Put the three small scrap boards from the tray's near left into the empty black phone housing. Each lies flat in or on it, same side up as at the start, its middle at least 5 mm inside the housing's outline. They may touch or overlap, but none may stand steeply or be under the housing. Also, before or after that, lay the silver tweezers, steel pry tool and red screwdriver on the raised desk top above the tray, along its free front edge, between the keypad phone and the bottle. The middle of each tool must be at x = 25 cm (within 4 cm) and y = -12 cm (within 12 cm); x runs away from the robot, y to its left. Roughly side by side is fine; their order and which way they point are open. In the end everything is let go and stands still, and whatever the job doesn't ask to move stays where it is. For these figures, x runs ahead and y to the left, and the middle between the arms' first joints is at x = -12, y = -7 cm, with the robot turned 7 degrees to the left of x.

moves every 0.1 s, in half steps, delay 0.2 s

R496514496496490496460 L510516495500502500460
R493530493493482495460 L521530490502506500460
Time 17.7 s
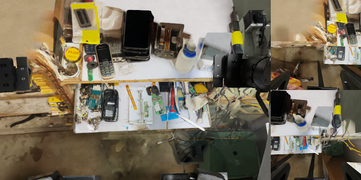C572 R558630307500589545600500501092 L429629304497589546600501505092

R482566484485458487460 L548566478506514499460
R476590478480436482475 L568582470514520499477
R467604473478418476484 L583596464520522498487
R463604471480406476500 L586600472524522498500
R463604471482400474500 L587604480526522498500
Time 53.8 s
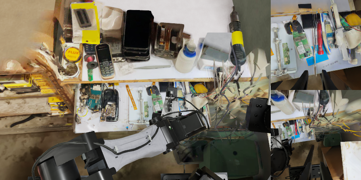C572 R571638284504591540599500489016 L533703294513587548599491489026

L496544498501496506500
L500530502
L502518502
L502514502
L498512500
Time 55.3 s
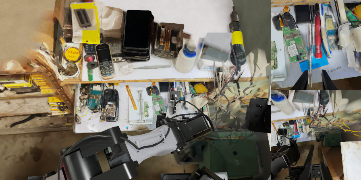C572 R571638284504591540599500489016 L533712294509587548599495491026

L496502498
L496502498
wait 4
L498510498498498502500
L496520496
L491530495497498506500
L489534493497498508500
L491528495497498506500
L496518496
L498508498
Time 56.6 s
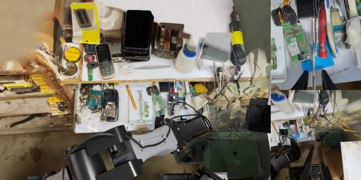C572 R571638284504591540599500489016 L531716293505588547600499492026

L500504500
L500504500
L500504498
L500504500
L500504500
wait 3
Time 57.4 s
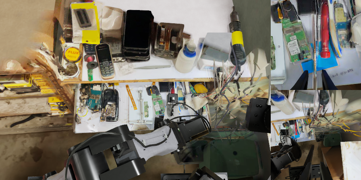C572 R571638284504591540599500489016 L531717293504588546600499492026

hold
L502500500500500502495
L502500500500500502495
L502498500500500500490
L502498500500500500490
L502498500500500500491
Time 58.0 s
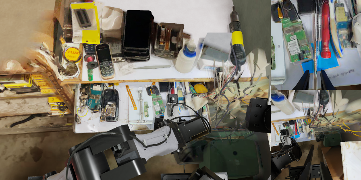C572 R571638284504591540599500489016 L531718293504588547600500492018

L502498500498500500493
L502498500498500500494
L502498500498502500495
L504498500500502500495
L504498500500502500495
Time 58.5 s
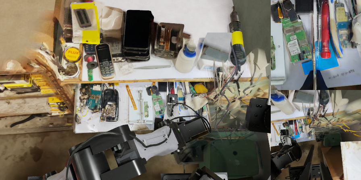C572 R571638284504591540599500489016 L531718293504588547600500493007

L504498500500502500505
L506488501500500496500
L510478503501500494500
L508472501501502494500
L506466501501502492500
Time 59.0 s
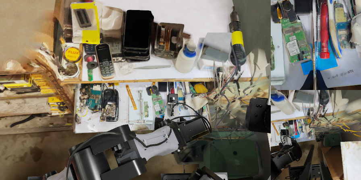C572 R571638284504591540599501489016 L531717293504588547600499493006

L502444496501504492500
L495420490501506492500
L480410474502524496500
L462414455500544500500
L436444434499570508500
L429466424497590508500
L430466440498604504500
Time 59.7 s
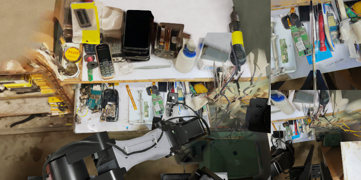C572 R571638284504591540599501489016 L526706288511588546598500478006

L446452459500612496500
L455434486501616490500
L454426500503618488500
L454422506503620488500
L448424499499620494500
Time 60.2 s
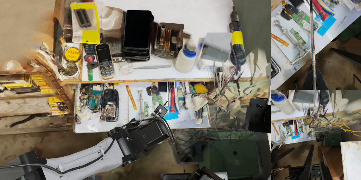C572 R571638284504591540599501489016 L510700281527590533573503432006

L457408510498612496500
L474380526497604492500
L488370549499590488500
L485390554495580492500
L485436560491560495500
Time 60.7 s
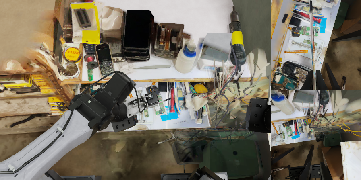C572 R571638284504591540599501489016 L500681294541590515526505404006

L490466571491546495500
L498492583495532492500
L503500596497522490500
L504510582499516488500
L506516566501512486500
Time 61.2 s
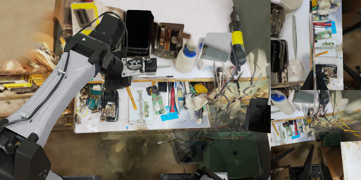C572 R571638284504591540599501489016 L498671319542590505499506400006

L507518528499510486500
L509516509499508486500
L510502503501506486500
L510496501501504486500
L508496499499504486500
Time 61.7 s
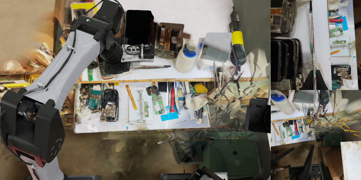C572 R571638284504591540599501489016 L498676327542591503496506400006

L508496497499504486500
L508496497497504486500
L508496497497504486500
L506498497497502488500
L506500495499502492500
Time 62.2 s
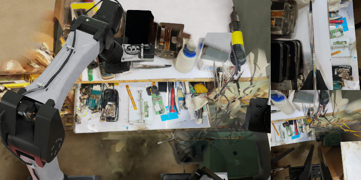C572 R571638284504591540599501489016 L498676328545589503495506400006

L504502496
L502500496
L502496500
hold
L500510500496500502500
